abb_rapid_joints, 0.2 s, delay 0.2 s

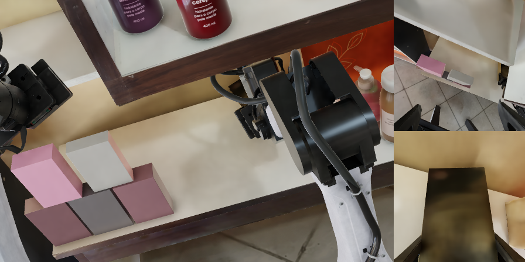R joints 13 107 51 16 2 -10, 463 -81 47, 76 14 -63, 30 -94 15, 76. L joints 8 71 111 -90 -2 -22, 233 221 383, 63 13 -77, 44 -87 21, 91. Camera -298 -117 850, 67 16 -73, -6 -96 -27
T_ROB_R: MoveAbsJ [12.7,106.9,51.5,15.7,2.0,-9.6], vmax, fine, tool0;
T_ROB_R: g_MoveTo 75.5;
T_ROB_L: MoveAbsJ [7.8,70.9,110.8,-90.4,-2.2,-21.8], vmax, fine, tool0;
T_ROB_L: g_MoveTo 90.9;

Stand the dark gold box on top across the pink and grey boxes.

T_ROB_R: MoveAbsJ [30.3,87.0,24.2,46.1,22.8,-7.9], vmax, fine, tool0;
T_ROB_R: g_MoveTo 35.1;
T_ROB_L: g_MoveTo 91.6;
